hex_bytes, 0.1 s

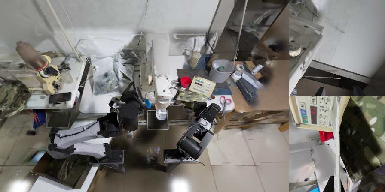R 321 879 510, -10 42 90, 3 91 -42, 3. L -58 540 398, 5 1 100, -37 -93 2, 41. Camera 985, -2 84 54, 100 3 0

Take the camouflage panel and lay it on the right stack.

800800800800800800FFF8008008008008008008D5
